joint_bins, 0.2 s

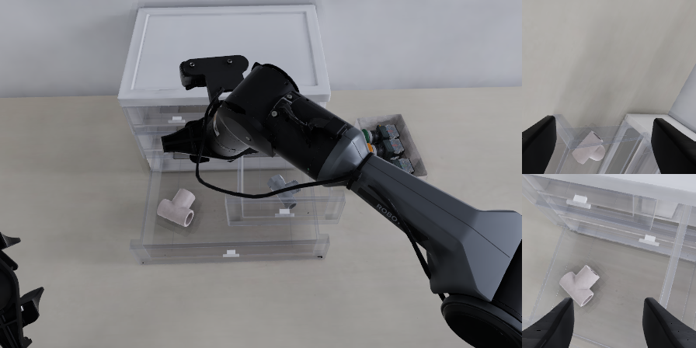R joints 43 119 -119 -12 63 38, 373 89 244, 47 28 -84, 29 -94 -15, 46. L joints 20 46 -29 -14 42 -81, 208 348 190, 60 9 -79, 72 36 59, 67. Camera 12 32 697, 56 -1 -83, -2 -100 0

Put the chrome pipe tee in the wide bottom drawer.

122 118 139 137 130 113 121 128 128 128 128 128 128 173
